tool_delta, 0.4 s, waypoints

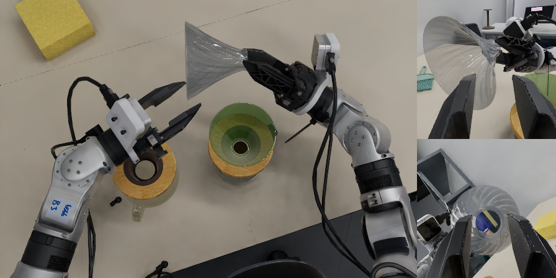R 57 716 312, -84 -42 34, -2 66 75, 31. L -29 708 254, 81 -1 58, 58 6 -81, 33. Camera 925, 0 96 27, 100 0 0

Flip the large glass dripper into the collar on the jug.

R500500500501500500469 L496501512500498500499
